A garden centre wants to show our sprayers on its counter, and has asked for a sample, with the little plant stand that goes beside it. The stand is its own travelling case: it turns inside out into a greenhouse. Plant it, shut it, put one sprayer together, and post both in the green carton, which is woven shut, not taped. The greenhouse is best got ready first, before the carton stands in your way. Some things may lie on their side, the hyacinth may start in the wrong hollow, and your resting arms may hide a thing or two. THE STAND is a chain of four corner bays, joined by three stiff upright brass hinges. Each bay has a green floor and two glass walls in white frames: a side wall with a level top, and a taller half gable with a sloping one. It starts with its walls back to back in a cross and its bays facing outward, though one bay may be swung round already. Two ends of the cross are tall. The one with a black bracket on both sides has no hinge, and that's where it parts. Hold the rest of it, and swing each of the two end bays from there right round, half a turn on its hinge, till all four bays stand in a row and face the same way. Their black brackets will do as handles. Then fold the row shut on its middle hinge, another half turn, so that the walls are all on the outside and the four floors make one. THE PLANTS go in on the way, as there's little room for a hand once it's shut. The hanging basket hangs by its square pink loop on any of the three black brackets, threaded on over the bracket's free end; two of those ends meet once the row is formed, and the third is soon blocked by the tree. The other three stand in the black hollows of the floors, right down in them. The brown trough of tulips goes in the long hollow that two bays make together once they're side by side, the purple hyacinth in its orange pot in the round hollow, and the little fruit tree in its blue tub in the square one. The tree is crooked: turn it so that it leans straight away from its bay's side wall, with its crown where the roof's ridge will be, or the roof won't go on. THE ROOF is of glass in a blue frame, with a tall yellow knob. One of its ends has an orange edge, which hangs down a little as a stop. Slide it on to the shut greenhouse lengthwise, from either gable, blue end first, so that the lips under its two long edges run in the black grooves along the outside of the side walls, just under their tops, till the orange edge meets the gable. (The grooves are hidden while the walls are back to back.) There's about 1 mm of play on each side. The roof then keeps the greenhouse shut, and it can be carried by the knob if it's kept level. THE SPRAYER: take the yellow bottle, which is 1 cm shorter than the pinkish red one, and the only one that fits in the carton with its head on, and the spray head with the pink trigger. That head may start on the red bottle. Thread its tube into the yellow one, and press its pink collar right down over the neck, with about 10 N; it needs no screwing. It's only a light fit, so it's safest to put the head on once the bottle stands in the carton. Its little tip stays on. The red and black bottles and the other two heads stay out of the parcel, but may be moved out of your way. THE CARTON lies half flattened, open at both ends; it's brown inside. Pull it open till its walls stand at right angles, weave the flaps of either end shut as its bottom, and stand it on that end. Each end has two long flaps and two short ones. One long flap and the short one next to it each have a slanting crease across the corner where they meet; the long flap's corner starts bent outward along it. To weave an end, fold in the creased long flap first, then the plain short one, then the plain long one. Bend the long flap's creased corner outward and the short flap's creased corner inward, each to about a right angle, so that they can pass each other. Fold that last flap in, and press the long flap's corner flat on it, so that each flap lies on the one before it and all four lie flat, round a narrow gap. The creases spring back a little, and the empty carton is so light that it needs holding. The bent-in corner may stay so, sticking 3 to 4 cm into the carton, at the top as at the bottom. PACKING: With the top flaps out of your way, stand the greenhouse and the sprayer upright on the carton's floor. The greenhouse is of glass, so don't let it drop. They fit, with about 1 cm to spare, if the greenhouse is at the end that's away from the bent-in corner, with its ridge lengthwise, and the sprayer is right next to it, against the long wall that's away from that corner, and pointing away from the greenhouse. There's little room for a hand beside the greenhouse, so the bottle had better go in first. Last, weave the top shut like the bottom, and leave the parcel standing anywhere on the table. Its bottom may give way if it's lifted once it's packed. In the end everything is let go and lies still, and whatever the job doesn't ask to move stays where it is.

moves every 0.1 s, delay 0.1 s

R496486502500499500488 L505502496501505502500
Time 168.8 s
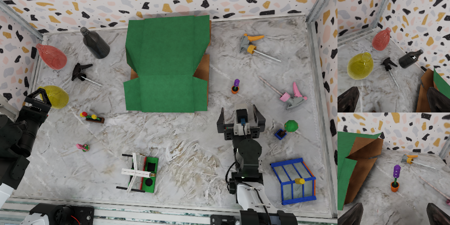C571 R525687306498524597600492504092 L367657311479539590574447541092

R492472503499497500488 L510504492501510503500
R479465502499492499480 L515505489503514505491
R467468499498488499486 L518498489505517506491
R461486494492486498492 L518495490506518506495
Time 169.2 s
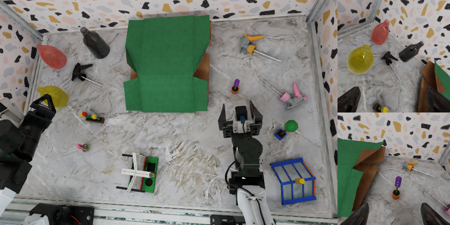C571 R522677307495520598599492507072 L370661308486541590578449536086

R458501488489484498491 L518494491507519507494
R457501486490483497491 L519495490507519507494
R458499486493483498495 L519496490507519507500
R457497484494483497493 L520495490507519507494
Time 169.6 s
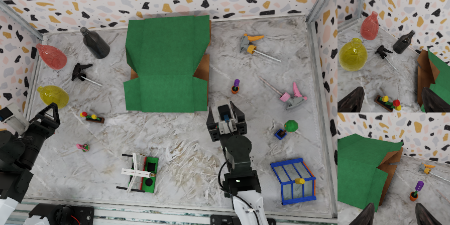C571 R507676304477529593596492526060 L376663303502538592586452518078

R457494483495482498494 L520495490507520507494
R460492482496483498500 L519495490507519507500
R461491480497483498494 L520496489507520507494
R460493477497482498494 L521497488507520507495
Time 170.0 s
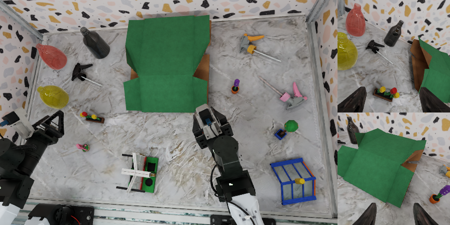C571 R494675299463534586590492542052 L380665299516536592590456502070

R462493478497483498500 L520497489507519506500
R463493476497482498494 L521497488507520507494
R464492474497482498494 L521497488507521507494
R466491473498483499500 L520497488507520507500
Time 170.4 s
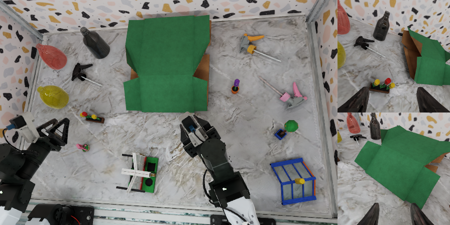C571 R482676292449539577581492558043 L386667295530534589590460484062

R467491470498482499494 L521499486507520507494
R467492468497482498494 L522501485506521507494
R470491469498483498500 L520502485506520506500
R470491467498482498494 L520503485505520506495
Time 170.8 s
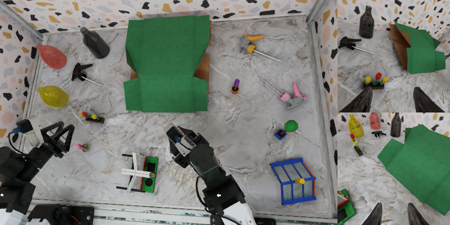C571 R472675282437543565569493572038 L391668292544532584588466467057

R472492465498482499494 L521505483505521506495
R475492466498482499500 L521504483505520506500
R476492463498482499494 L521504483505520506494
R477491461497481499495 L521505482504521507494
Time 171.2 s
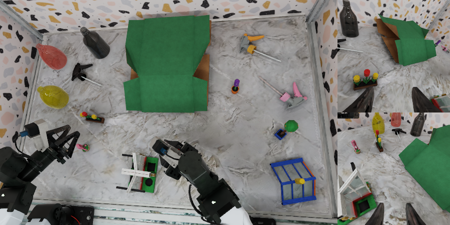C571 R465676273429546553557494582031 L395670288555532577583471452051

R478491462498482499500 L520505483504519506500
R481492461498482499500 L520506482504520506494
R482493458498481498500 L521506482504521506494
R484493460498483499500 L520506482504520505500
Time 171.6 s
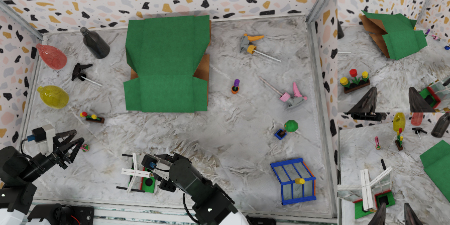C571 R457676260421550536540496592027 L400671283567533567574479437041

R486493459498482499500 L522505481504521505495
R488494457497482499500 L523504480505522506495
R490495461497483499500 L521502482504521505500
R492500466498485499500 L523501481505523505500
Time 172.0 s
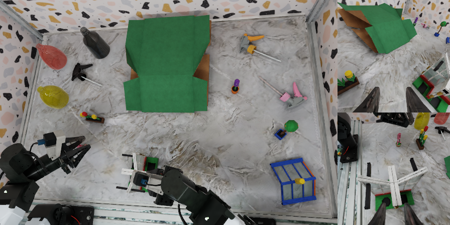C571 R453677248418553520523499597027 L406677278576538554563482424036

R494506472499487500500 L525499480507525506500
R496504480499491500500 L528500478507528506500
R499504487499494500500 L528501477507528506500
R499501493500497501500 L527501476507528506500
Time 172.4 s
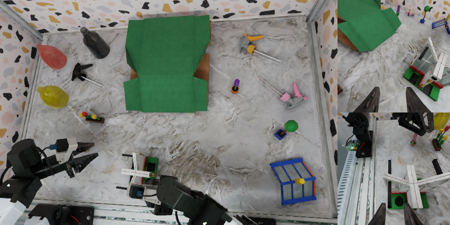C571 R451678242417554512515499599027 L413680272583542536544488411036

R500500495 L526501475508529506500
R500500495 L526501475507529505500
R499499496 L524501477506527505500
R499498496 L518499482505520502500
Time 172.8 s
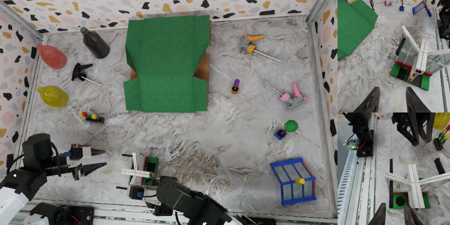C571 R452679242417554512514500599027 L420683265587548514519495402036

R499498496 L515497484505517502500
R499498496 L513497487504515501500
R499498496 L513496488503515501500
R499498496 L511497490502512501500
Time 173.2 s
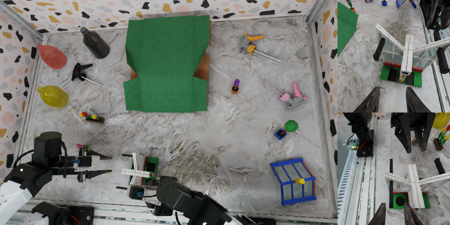C571 R451678242417554512514500599027 L424684261586550502504499400036

R500499496 L508496491502510500500
R500499497 L508496492502509500500
R500499498 L508497493501509501500
R499499499 L509497493501509501500
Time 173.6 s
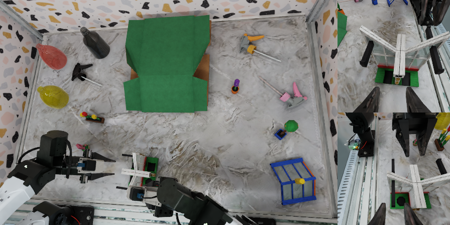C571 R452678241416554511513500599027 L426685258585552496495500400036

L507497494501508501500
L504496495501505500500
L503495497500503500500
L502495498
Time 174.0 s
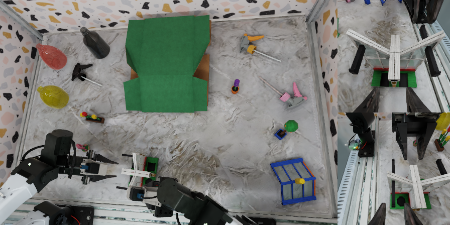C571 R451678241416553511513500599027 L427686257585553492490501401036

L502495498
L502494499
L502494499
L502494499
L502494499
L502494499
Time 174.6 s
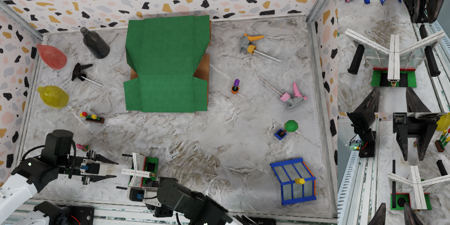C571 R451678241416553511512499599027 L427686257584553492490501401036

L502495499
L501497498
L501499498
hold
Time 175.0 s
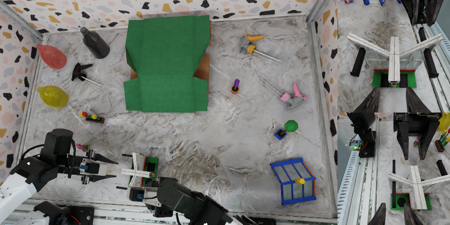C571 R451678241416553511512499599027 L428685257584553491489501401036

hold
hold
R495503500 L506502499
R490506501 L511505499
R488507501 L513506500
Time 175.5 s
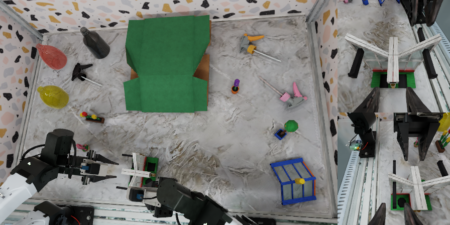C571 R450679240416553510511499599027 L429684256584553489487501401036

R490505503 L510508501
R492502505 L507510502
R492500506500503502500 L506510502499497501500
R492502506499503501500 L506511502
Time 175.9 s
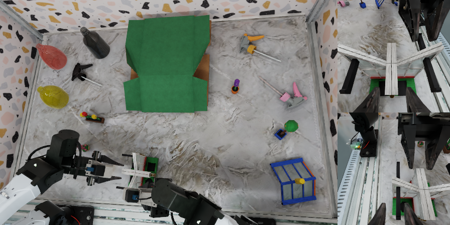C571 R447681240416553508509499600027 L433685256585552488486502401036

R492503505499503501500 L506510502
R491503504499503501500 L506511502
R493502504500503501500 L504509502
R496501505500503500500 L501508503
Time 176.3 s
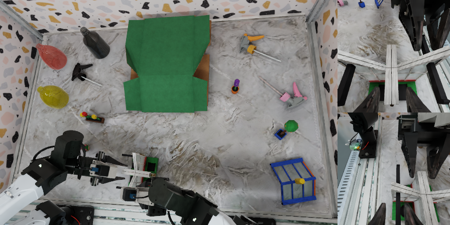C571 R445682240416553508509500600027 L435687255585552488485501401036

R499499505500504500500 L499507503
R500499505499504500500 L498507502
R500499504499503500500 L498507501
R500499504499503500500 L498507501
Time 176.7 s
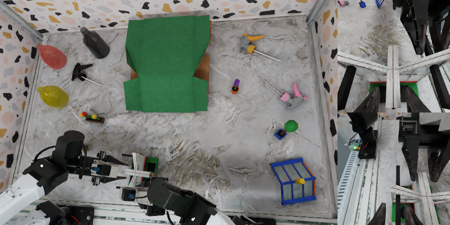C571 R445682240416553508509499600027 L436687256585552489486502401036

R500499504499503500500 L498507500
R500499504499503500500 L498507500
R500499504499503500500 L498507500
R500499504499503500500 L498507500
R500499504 L498507500
R500499503 L498505500
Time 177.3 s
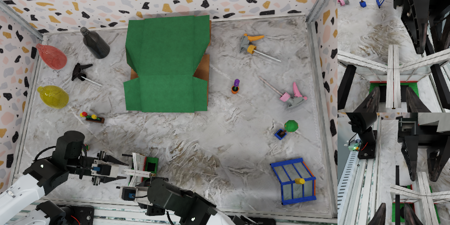C571 R445682241416553509511500599027 L435688256585552489487501401036

R499499503 L499502501
R499499502
R499499501
hold
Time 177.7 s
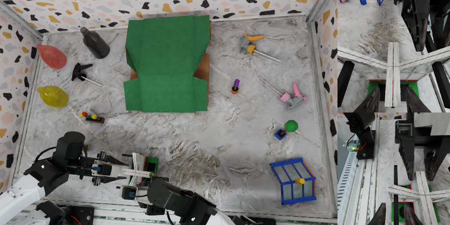C571 R445682241416553510512500599027 L435688256584553490488501401036

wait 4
R499499501501500500473 L500500500500500499464
R499499501501500500473 L500500500500500499464
R499499500501500500490 L500500500500500500483
R499498500500499500495 L500500500500500500483
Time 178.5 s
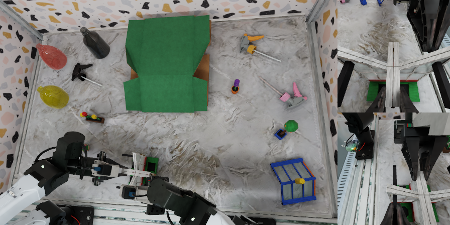C571 R445683241416553511512500599006 L435688256584553490488501401018

R499498500500499500495 L500500500500500500483
R499498500500499501495
R502494500500496500495 L500496503500502500490
R504490501501492500495 L501491506500504500490
R508490501501485500495 L503491512500509500490
R512491502501478500495 L505492517501513500490
R514494501502473500495 L505494519501516499490
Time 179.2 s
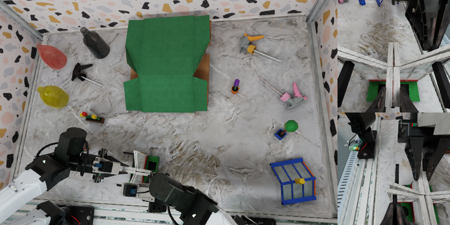C571 R447681244416553505506501600006 L437687260584553485483499401018

R514496497502468500495 L504496516502517499490
R515496493502466501495 L503496513501519499490
R516495491502466502495 L503494510501518499490
R513493488501472503495 L503493505501515499490
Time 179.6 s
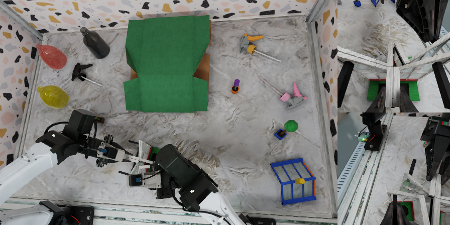C571 R451682249418556486483501599006 L439688269580554474469500405018

R511492486500474503495 L502493501500513498490
R511492488499478503495 L502492499500512498490
R510491491498480503495 L503493502499511498490
R509491493498482504495 L504492503499510498490
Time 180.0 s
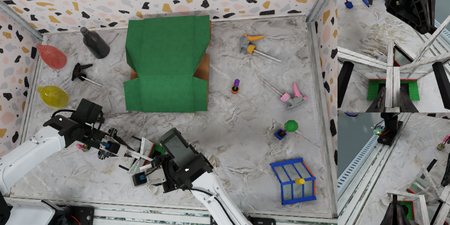C571 R454682248423557471464500593006 L440688271577554467460501408018

R508493492498485504495 L503494502499509498490
R507496493498487504495 L503496501499508498490
R506498493498488504495 L503498501499507498490
R505498494498490503495 L503499500499505497490
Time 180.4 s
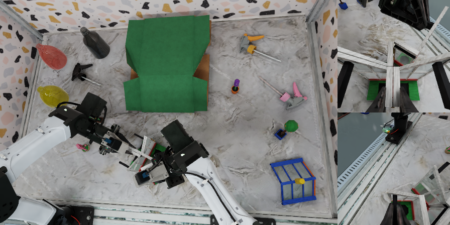C571 R456683249426556463455500589006 L440688272575555462454501411018

R504497493498493503495 L503499499499504497490
R503497493498495503495 L503499498499503497490
R503497493498496503495 L503499498499503497490
R502497494498496503495 L503499498499503497490
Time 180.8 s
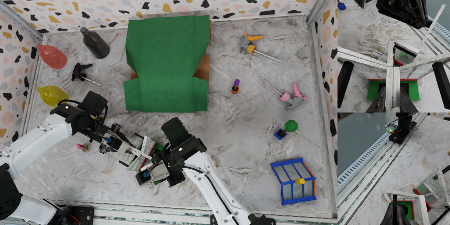C571 R456683249428556460451500587006 L440688273574555461453501412018

R502497494498496503495 L503498499499503497490
R502497494498496503495 L503498498499503497490
R502497494498497504495 L503499498499502497490
R502497494498497503495 L503499498499502497490
R502497494498497503495 L503499498499502497490
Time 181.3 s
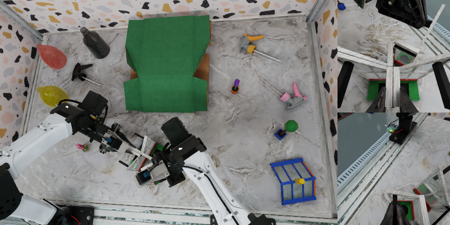C571 R456683249428556460451500587006 L440688273574555461452501412018

R502497495498497503495 L503499498499502497490
R502497494498497503495 L503499498499502497490
R502497494498497503517 L503499498499502497490
R502497494498497503517 L503499498499502497490
R502497494498498503514 L503499498499502497490
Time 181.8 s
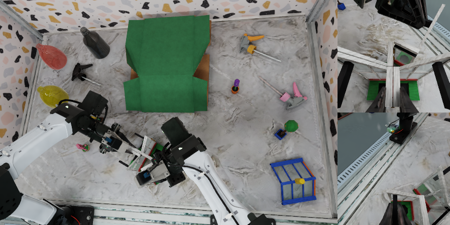C571 R456683249428556459450498586014 L440688273574555460452501412018

R502497495496499502500 L503499498499502497490
R502497494495500501500 L503499498499502497490
R502497494495500501500 L503499499499502497490
R514489501495501500500 L503499498
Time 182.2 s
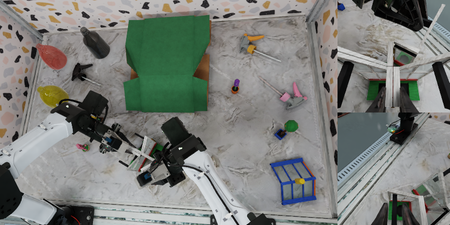C571 R456683249428556460449495586022 L440688273574554460452501412018

R525481508494501500500 L503499499
R533478511493509499500 L503499499
R535479506491515497500 L503499499
R533482500491520496500 L502499498
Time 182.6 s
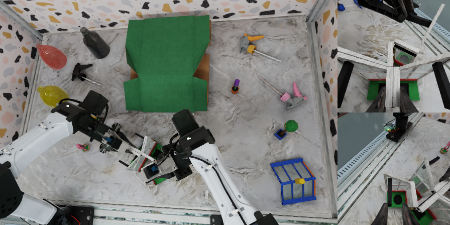C571 R464679255425556466456496590022 L440688273574554460452501413018

R532483496491522495500 L502499498
R531488496488524494500 L502499498
R531493498487526492500 L502499498
R531495499486527492500 L502499498
